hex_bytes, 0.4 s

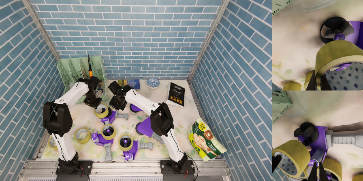R -138 753 464, -37 92 12, 87 39 -31, 5. L -279 763 473, -2 100 -3, 95 1 -32, 7. Camera 880, 1 77 64, 100 -1 0

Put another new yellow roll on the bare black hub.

800800800800800800F4B7FB7F07FF800800800FFF
